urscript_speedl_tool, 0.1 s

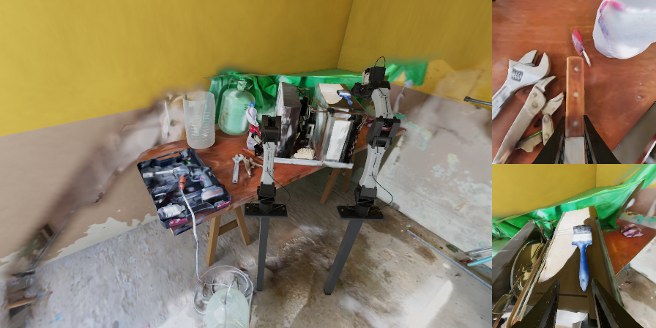R 617 430 1309, -6 39 92, 97 23 -3, 46. L 80 824 1272, -35 85 40, 79 3 62, 25. Camera 874, 0 58 82, 100 -1 0

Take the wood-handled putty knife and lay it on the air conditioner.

speedl(in_tool([0.000, 0.000, 0.000, 0.00, 0.00, 0.00]), a=5) # right
rq_move(128) # right
speedl(in_tool([-0.004, 0.002, 0.003, 0.00, 0.00, 0.00]), a=5) # left
rq_move(255) # left
